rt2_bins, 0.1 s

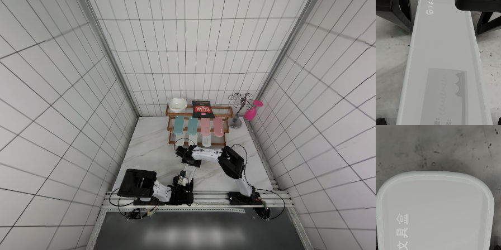R 240 30 16, 21 -9 -97, -29 -96 3, 91. L 124 75 18, 79 -32 -52, -31 -94 11, 90. Camera -127 61 889, 65 0 -76, 0 -100 0

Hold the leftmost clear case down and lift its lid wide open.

0 128 128 130 128 128 128 4 128 128 128 128 128 128 6
